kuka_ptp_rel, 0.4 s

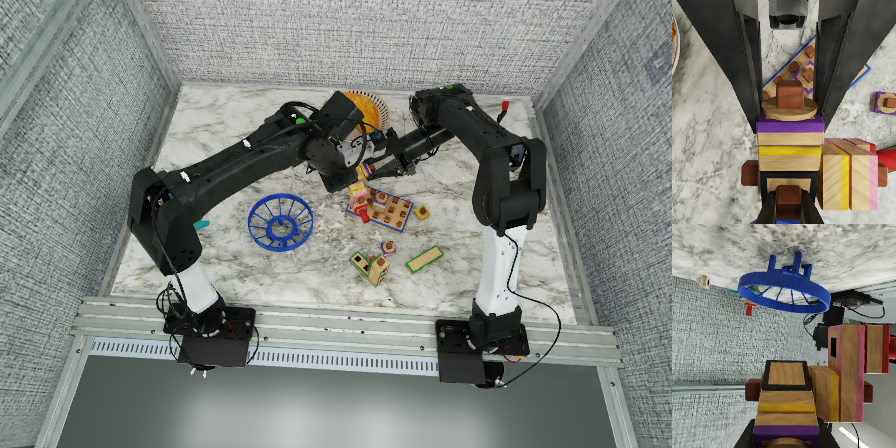R joints 18 122 104 -82 -65 69, 319 -37 186, -36 84 -42, -88 -45 -14, 31. L joints -44 97 89 -56 2 21, 292 14 195, 30 -33 -90, -89 -44 -13, 13. Camera -173 11 865, 46 3 -89, 6 -100 0

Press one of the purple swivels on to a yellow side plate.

R: PTP_REL {A1 0.02, A2 0.07, A3 0.11, A4 0.02, A5 -0.04, A6 0.07}
R: GRIP(0.0)
L: PTP_REL {A1 -0.05, A2 -0.15, A3 -0.35, A4 0.32, A5 -0.19, A6 -0.19}
L: GRIP(0.0)
